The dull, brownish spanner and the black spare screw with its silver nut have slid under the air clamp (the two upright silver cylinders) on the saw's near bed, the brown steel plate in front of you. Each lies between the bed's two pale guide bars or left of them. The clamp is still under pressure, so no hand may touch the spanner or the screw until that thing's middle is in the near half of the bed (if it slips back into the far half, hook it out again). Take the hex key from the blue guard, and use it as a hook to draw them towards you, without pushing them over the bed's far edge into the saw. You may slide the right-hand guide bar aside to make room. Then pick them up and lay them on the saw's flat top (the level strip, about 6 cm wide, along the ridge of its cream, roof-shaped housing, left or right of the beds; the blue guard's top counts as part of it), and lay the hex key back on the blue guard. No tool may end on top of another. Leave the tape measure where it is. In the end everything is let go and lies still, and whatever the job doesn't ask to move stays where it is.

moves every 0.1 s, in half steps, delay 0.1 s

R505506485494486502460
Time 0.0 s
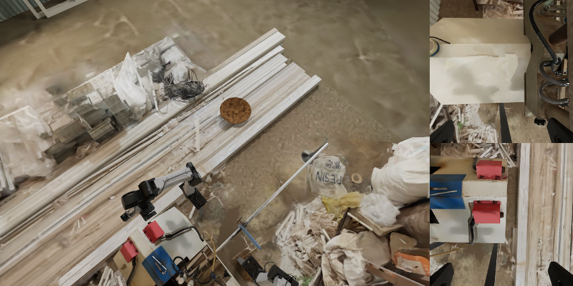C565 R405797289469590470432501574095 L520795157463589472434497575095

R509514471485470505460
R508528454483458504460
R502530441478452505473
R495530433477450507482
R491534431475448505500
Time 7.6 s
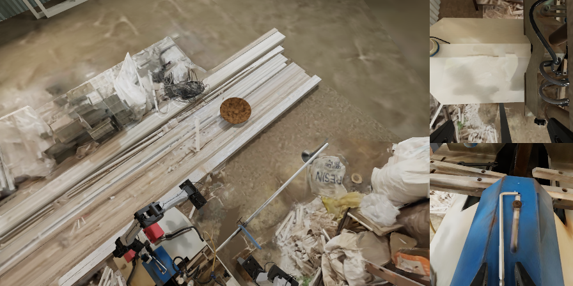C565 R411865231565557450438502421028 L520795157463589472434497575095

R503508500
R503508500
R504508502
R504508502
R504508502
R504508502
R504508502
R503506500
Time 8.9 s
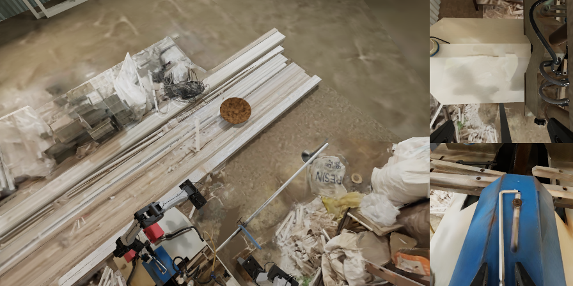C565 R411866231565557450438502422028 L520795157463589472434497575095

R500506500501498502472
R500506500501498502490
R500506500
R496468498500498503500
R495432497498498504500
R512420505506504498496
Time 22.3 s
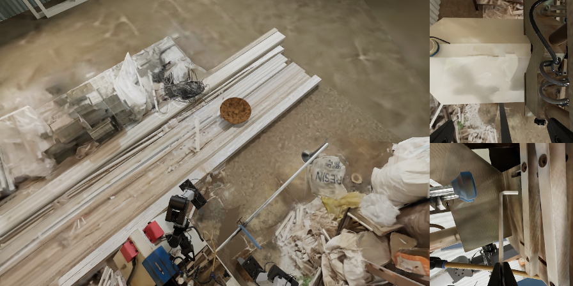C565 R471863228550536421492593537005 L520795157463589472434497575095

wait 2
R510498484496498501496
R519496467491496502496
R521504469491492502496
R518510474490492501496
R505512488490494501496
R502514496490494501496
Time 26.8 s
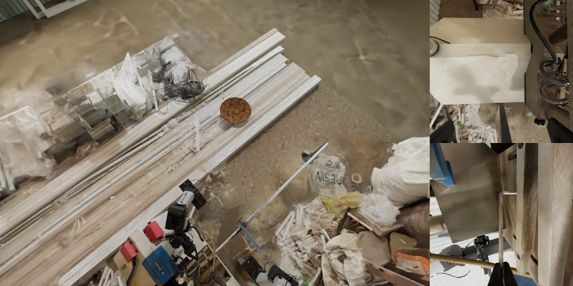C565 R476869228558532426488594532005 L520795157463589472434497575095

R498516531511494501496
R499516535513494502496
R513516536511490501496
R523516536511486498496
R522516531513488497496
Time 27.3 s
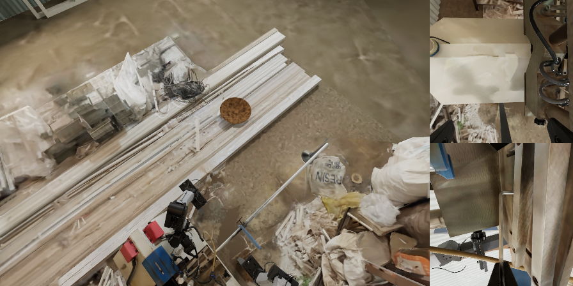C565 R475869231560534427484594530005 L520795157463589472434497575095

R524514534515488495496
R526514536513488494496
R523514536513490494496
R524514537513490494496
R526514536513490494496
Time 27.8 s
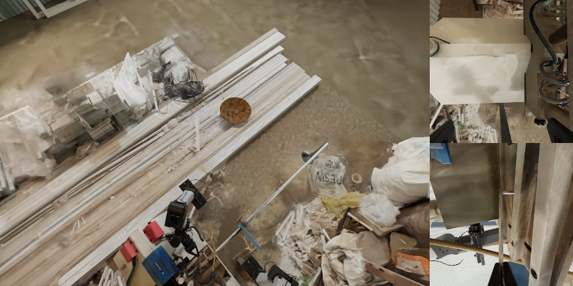C565 R477869233563534430481594529004 L520795157463589472434497575095

R527514537515488493496
R523514536515490493496
R515518529515494493496
R508522525513496494496
R508522525513498494496
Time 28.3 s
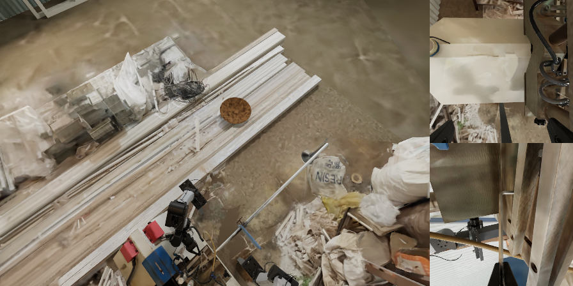C565 R479869235565534432480594528004 L520795157463589472434497575095

R510520523513496494496
R511520525513496494496
R511520525515496493496
R511520525515496493496
R511520525515496493496
R511520525515496493496
R511520525515496493496
R512520524513496494496
R511520522513498494496
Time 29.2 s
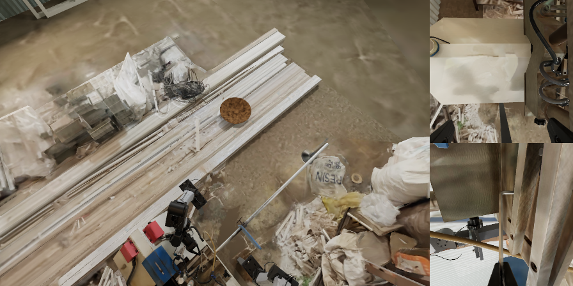C565 R479869235565534432480594528005 L520795157463589472434497575095

R510520523513498494496
R515512524510496497496
R524504524508496501496
R532502528508494501496
R535504531510494499496
R530506529510494499496
R526506527510496499496
R528506529510494499496
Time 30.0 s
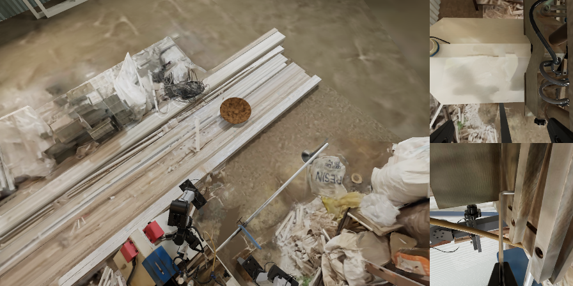C565 R484869239568535436477594527005 L520795157463589472434497575095

R529506531510494499496
R522492513510496499496
R513480497511498498496
R505466488511502498496
R503454482506502498496
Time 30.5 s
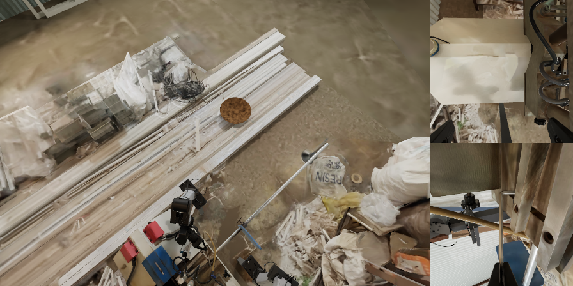C565 R488868242570537439476593529005 L520795157463589472434497575095

R478448469500510497496
R455446451496516498496
R452448444489518499496
R438450432484524500496
R435452427480526501496
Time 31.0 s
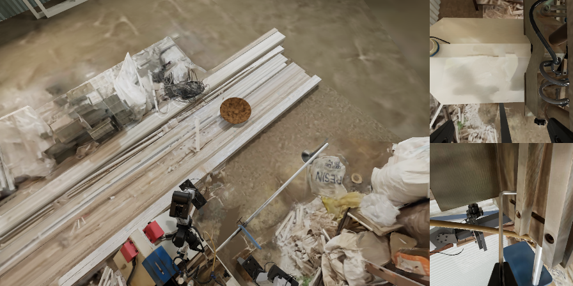C565 R485865239568541439480590539005 L520795157463589472434497575095

R440452427479524503496
R439456429477526504496
R444460435478526505496
R445460436478528505496
R453456440477522507496
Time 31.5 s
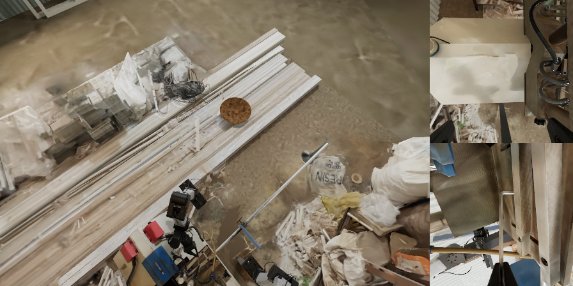C565 R475865233557542429488589543005 L520795157463589472434497575095

R461464446477516507496
R468472451477512507496
R472476455477510507496
R481474466480508504496
R486470472481504506496
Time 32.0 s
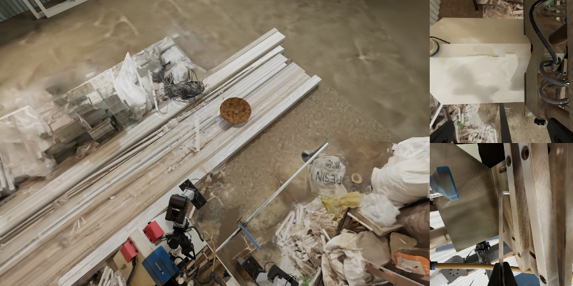C565 R471866229552541425491590543005 L520795157463589472434497575095

R490472479483502504496
R493476485485502505496
R495478488485500505496
R495476488487500503496
R494476487487500503496
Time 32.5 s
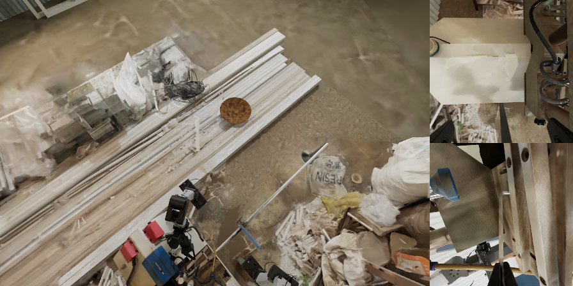C565 R471866229551541424491590542005 L520795157463589472434497575095

R494476487487500503496
R494476487487500503496
R494476487487500503496
R494476487487500503496
R495476485487500503496
R494478487487500503496
R497478487487500503496
R497478487487500503496
R497480487487500503496
R497480487489500502496
R497480487490500503496
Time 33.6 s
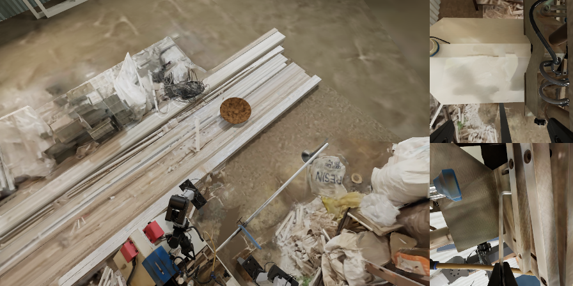C565 R471866229551540424491591541005 L520795157463589472434497575095

R497482487490500503496
R498482489490500503496
R497482487490500503496
R497482487490500503496
R497482487490500503496
R497482487490500503496
R497482487490500503496
R498482489491500502496
R497484490491500502496
R498488491494500502496
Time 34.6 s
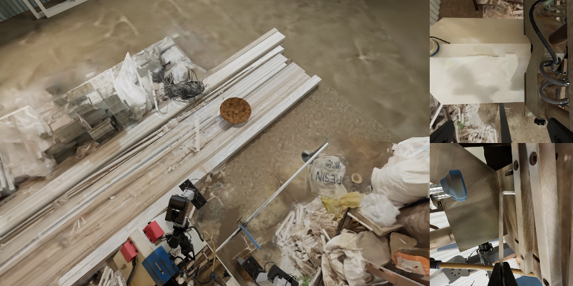C565 R471865229551539423490591539005 L520795157463589472434497575095

R499490493
R498492494
R498492494
R496498495496500498496
R495504497495500497496
R492512499495502494496
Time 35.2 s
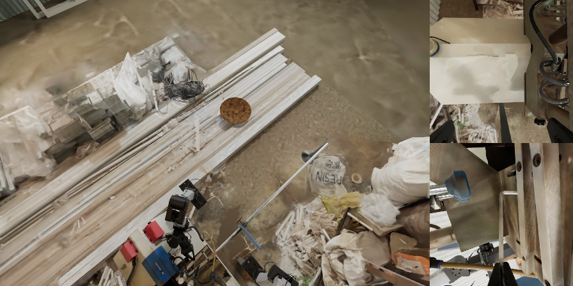C565 R470865228550538422490592538004 L520795157463589472434497575095

R491518502496502493496
R494516505496500495496
R497514508496498498496
R496518514
R496524517499496498496
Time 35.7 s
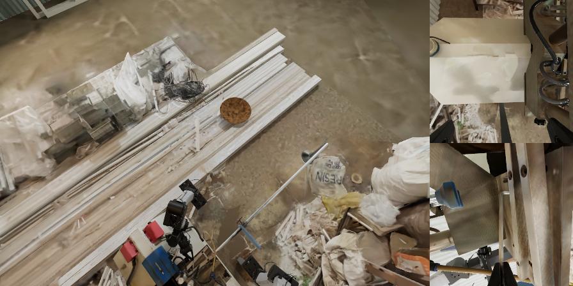C565 R468868228550535421492593536004 L520795157463589472434497575095

R507520523503492497496
R518514530506486498496
R530512538509482498496
R537512542510478497496
R541512544510478497496
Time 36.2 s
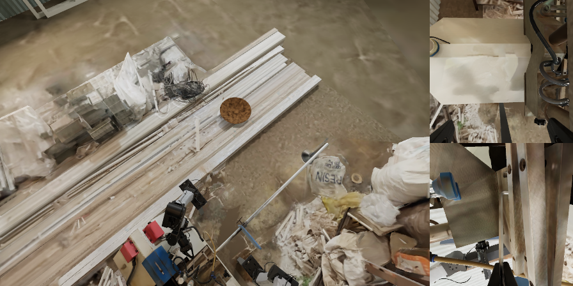C565 R469869231554533422489594532004 L520795157463589472434497575095

R542510546510476497496
R541510544510476497496
R542510546509476495496
R537510518507484496496
R533508493504490499496
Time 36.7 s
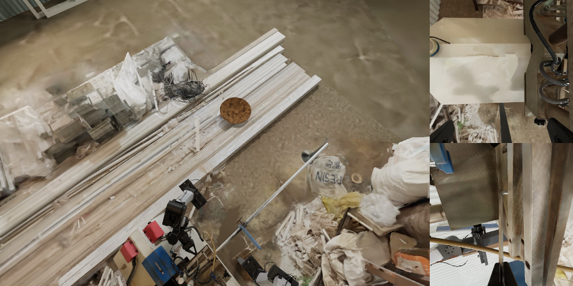C565 R474869236562533428486594531005 L520795157463589472434497575094

R533508480504494499496
R529508472
R525508471
R522506470
R521506469504504499496
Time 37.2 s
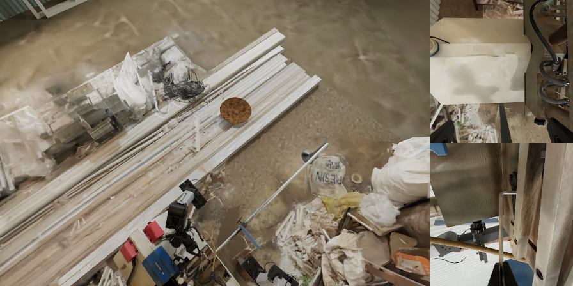C565 R480869232565532432484594529005 L520795157463589472434497575094

R519508470504504499496
R513496475506504498496
R508484482507504499496
R500480497509504498496
R496476511511504498496
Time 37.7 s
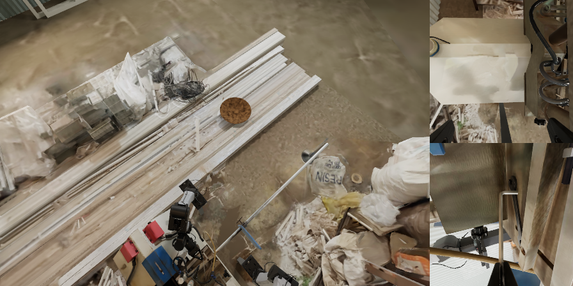C565 R483868229565533431484594531005 L520795157463589472434497575094

R489464520509504498496
R481460527507504496496
R460456530506508498496
R444456533505510496496
R461470528503506497496
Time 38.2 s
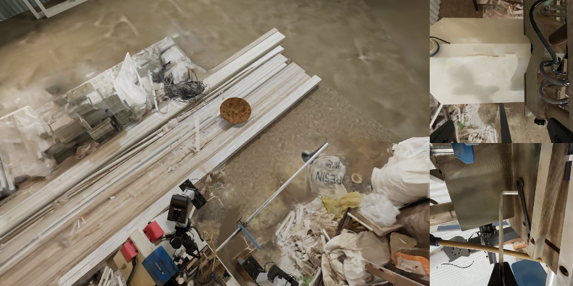C565 R478861231561534429487593533005 L520795157463589472434497575094

R456482519502510499496
R448492510500516500496
R448492508498516501496
R450488488497518503496
R461486473494516502496
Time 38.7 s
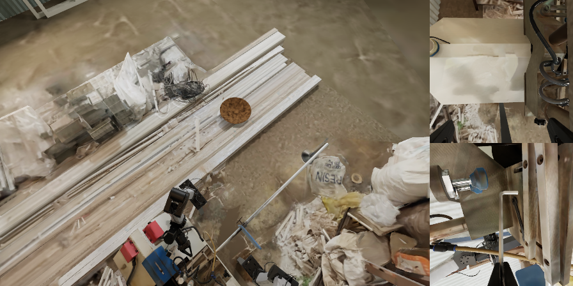C565 R466859234552535422492593536005 L520795157463589472434497575094

R466486463494516502496
R469486461494514502496
R471492464496512501496
R474498470497512500496
R475500474497512500496
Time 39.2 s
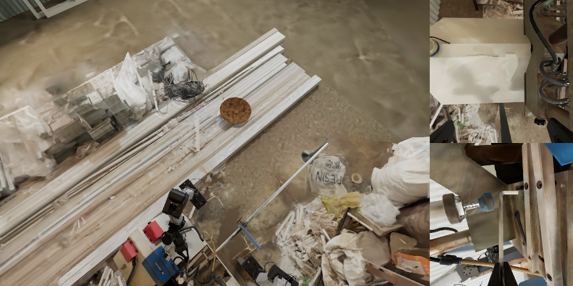C565 R462859230547534418493593536005 L520795157463589472434497575094

R483500483498508501496
R491498492
R495498497500502500496
R498502501
R501504504
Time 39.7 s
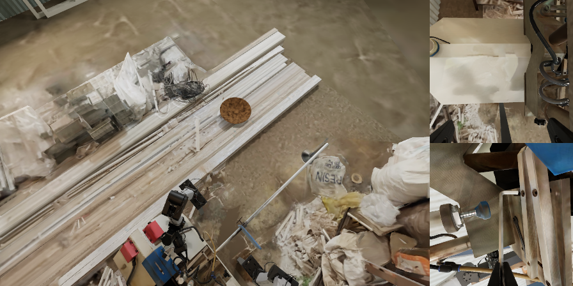C565 R460860228544535417494593536005 L520795157463589472434497575094

R501504504
R500504503
hold
hold
R500508503502500499496
R501514504500498497496
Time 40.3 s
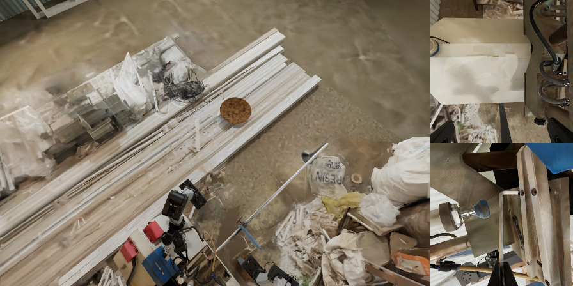C565 R460860229544535417494593536005 L520795157463589472434497575094

R500520506
R500522506
R501518504
R503514503
R504512505497494500496
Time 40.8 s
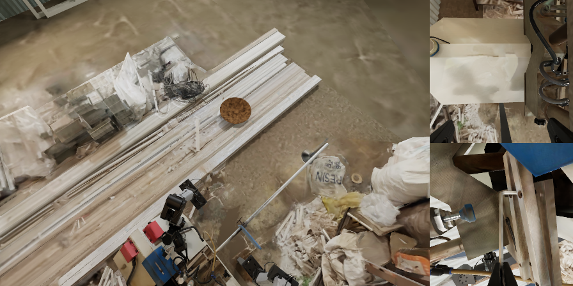C565 R460864230544536418495592538005 L520795157463589472434497575094

R505512506497494500496
R509502511496492501496
R513492512493490504496
R520492520496488501496
R522492523497486500496
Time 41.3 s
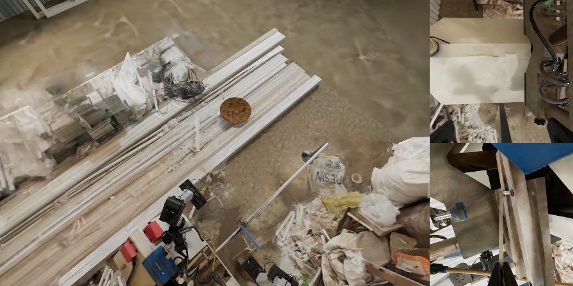C565 R460867231545536418495592538005 L520795157463589472434497575094

R522490523497486500496
R522490523497486500496
R518488518499488498496
R517488517499488498496
R517488517499488498496
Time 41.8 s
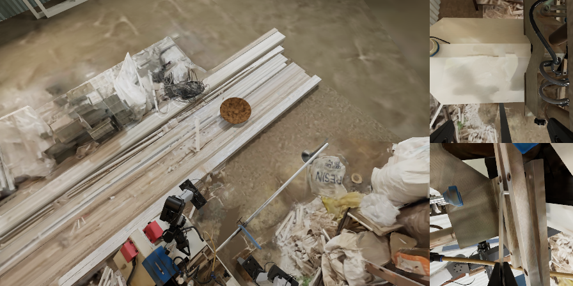C565 R463867234550536421493592538005 L520795157463589472434497575094

R516488518497488500496
R510494512498492501496
R505498506
R504498502
R504496502
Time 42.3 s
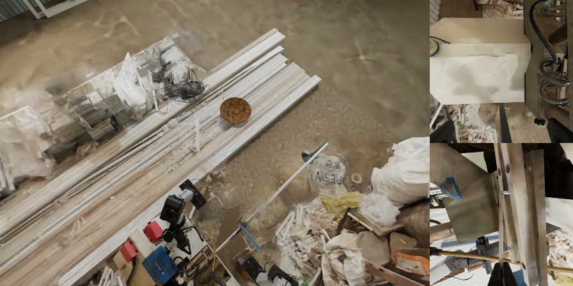C565 R464867236552536422492592537005 L520795157463589472434497575094

R505496503
R504496502
R504496502
R505496503
R505496503
R504496502
R505496503
R504496502
R505496503
R505496503
R505496503
R505496503
R504496502
R504496502
R504496502
R503496500
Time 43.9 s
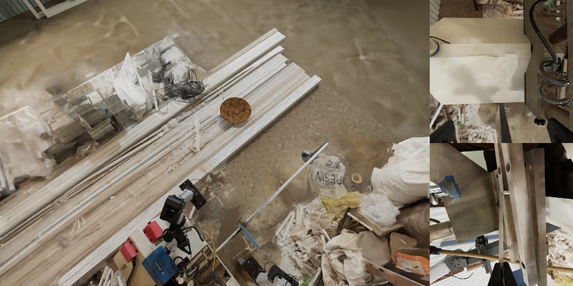C565 R464868236552536423491593537005 L520795157463589472434497575094

R501496502
R501496502
R501496502
R503496500
R503496500
R501496502
R502496499
R494492484496504501496
R488486468494508502496
R488486465494508502496
R487488466495510504496
R496494477497506503496
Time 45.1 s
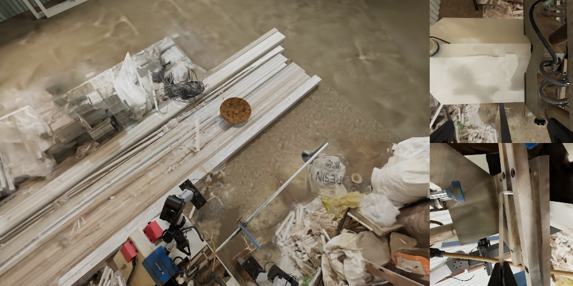C565 R463866234551535421492593536005 L520795157463589472434497575094

R503498485498502501496
R511498501500496500496
R519496516502490499496
R531498526503484497496
R543500537505478496496
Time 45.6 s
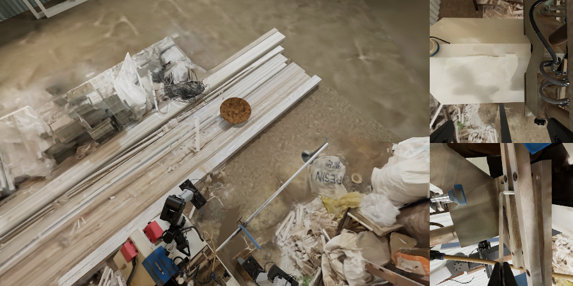C565 R464866234551535422491593536005 L520795157463589472434497575094

R547498539502476499496
R548496538499474498496
R548494538499474498496
R544494536499474498496
R542494533499476498496
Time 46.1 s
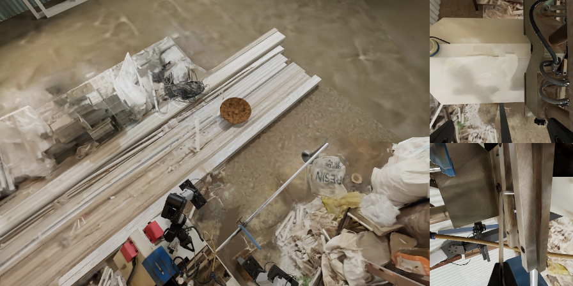C565 R469867240560536428488592536005 L520795157463589472434497575094

R536494530499478498496
R525488523499484498496
R517480517499490498496
R504462502496494501496
R495446488494498502496
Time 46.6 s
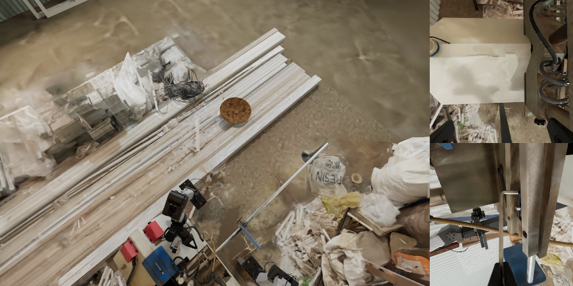C565 R474865244566535434485593534004 L520795157463589472434497575094

R482448492491490511496
R472452495487480522496
R467466505487472527496
R470480518489468530496
R478500530495464531496
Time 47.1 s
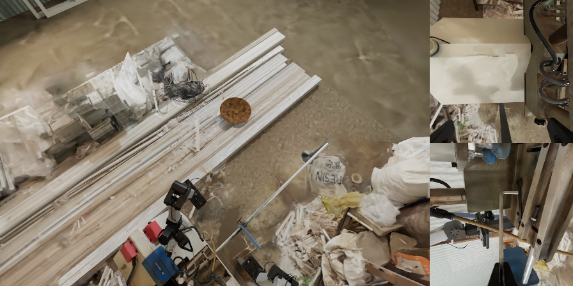C565 R467855240566537434471593522005 L520795157463589472434497575094

R480512535499464533496
R480506535496462532496
R480504535496462532496
R476502534495462534496
R475498532492462533496
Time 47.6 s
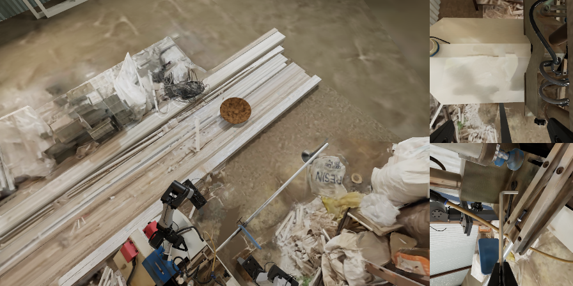C565 R460852242568547444447585506005 L520795157463589472434497575094

R471498530491464532496
R468498527491464532496
R466498524488466532496
R462496520485466531496
R458498515484468530496
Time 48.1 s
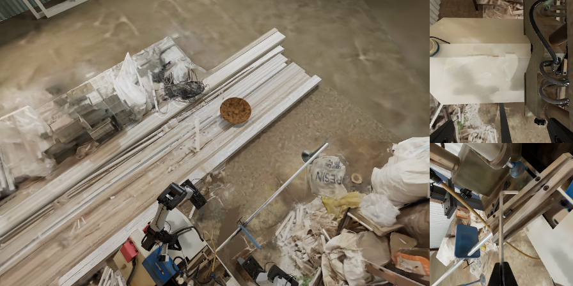C565 R451850243567555450430569483004 L520795157463589472434497575094

R455498512481470530496
R451500508478472527496
R449500505477472525496
R445498497473474523496
R447494493469474522496
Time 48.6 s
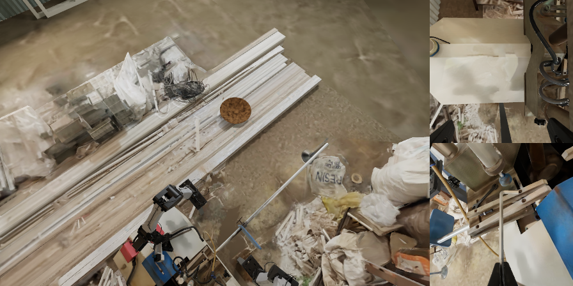C565 R439848241562560449421547460004 L520795157463589472434497575094

R448494492467474520496
R447494490469476519496
R448494489468476517496
R450492491468476517496
R447500485466476516496
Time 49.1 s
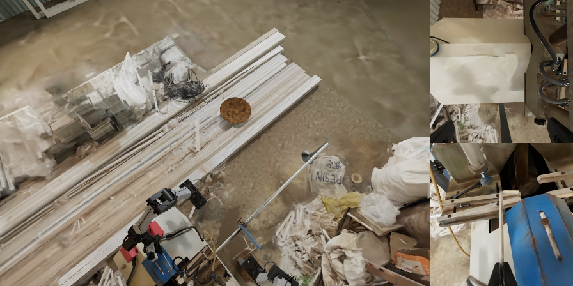C565 R424848238557559444422520441004 L520795157463589472434497575094

R445508479468476515496
R460524471475482508496
R480532470484488500496
R494532471492492494496
R495524473495496494496
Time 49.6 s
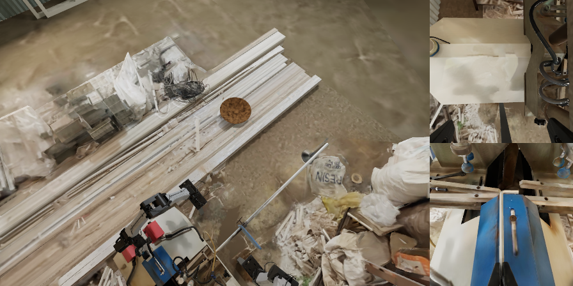C565 R413853233556557440427498431004 L520795157463589472434497575094

R503520482498498491496
R513518491501498489496
R520518496501498486496
R524522500504498483496
R525522502506498482496
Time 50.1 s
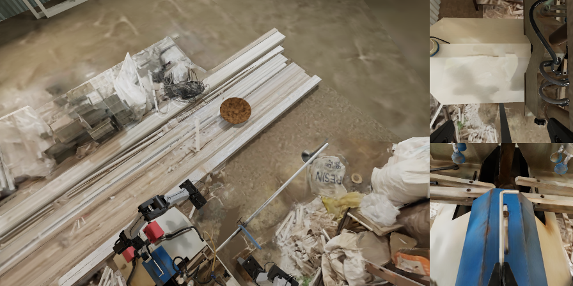C565 R410857231555557439428494431005 L520795157463589472434497575094

R528524505507498481496
R525520508507500483496
R522516507505500485496
R522512507505500485496
R521508506505500485496
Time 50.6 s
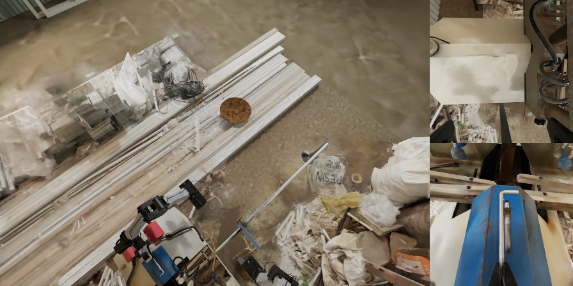C565 R410859231555557439428495430005 L520795157463589472434497575094

R522508507505500485496
R522508507507500483496
R522508507507500483496
R522508507507500483496
R522508507507500483496
R522508507507500483496
R519508507505500485496
R515504505505500488496
R513500502503500492496
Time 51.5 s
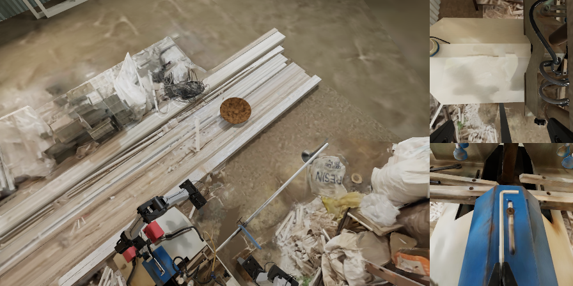C565 R412860232557556440428498430005 L520795157463589472434497575094

R508498501
R507498499
R506498500
R506498500
R506498500
R506498500
R506498500
R504498499
R504500499
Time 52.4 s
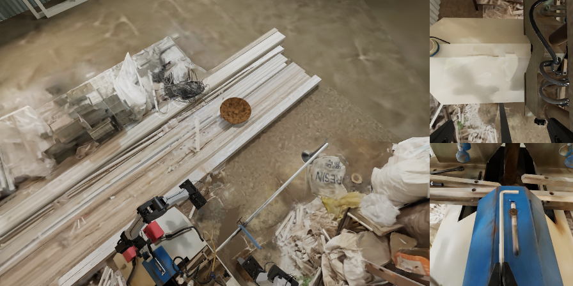C565 R413860232559555440428501430005 L520795157463589472434497575094

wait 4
R496502498
R490506498498500501496
R485508497
R482508497
R480506496497502505496
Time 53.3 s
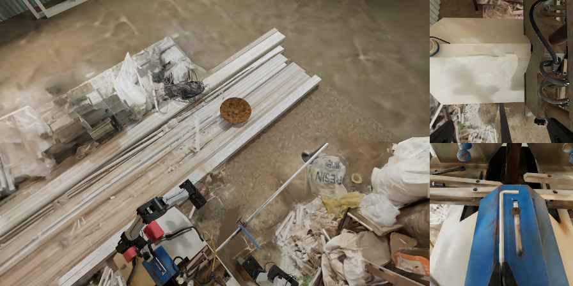C565 R413862232560554441428503430005 L520795157463589472434497575094

R480504496495500507496
R485506497495500507496
R487512498
R489514499495500504496
R490514501
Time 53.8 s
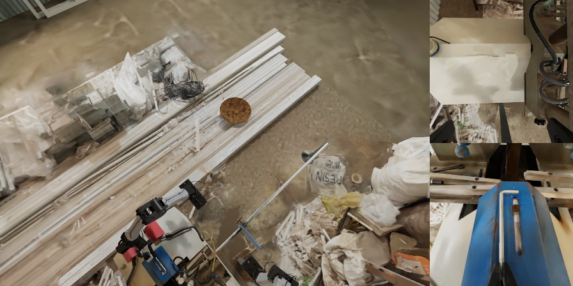C565 R413864232560554441429503430005 L520795157463589472434497575094

R491518502
R491520502
R491516502
R491518502
R493520501500502503496
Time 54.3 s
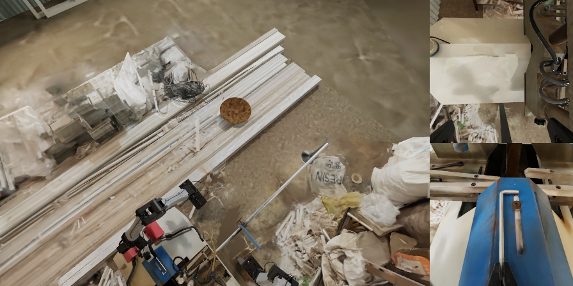C565 R413866232560554441429503430005 L520795157463589472434497575094

R493522501
R493522504
R491520505
R500500500500500500496
hold
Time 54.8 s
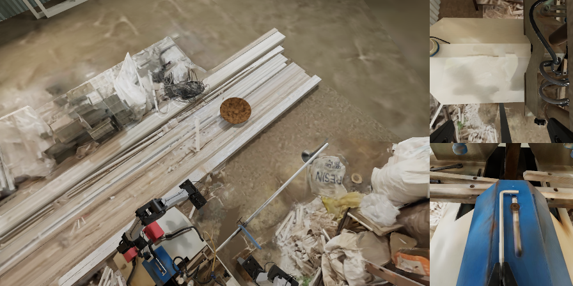C565 R413866231560552440429501430005 L520795157463589472434497575094

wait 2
R497502503500500500521
R497500503500500500521
R497500503500500500516
R496502501
R496502501
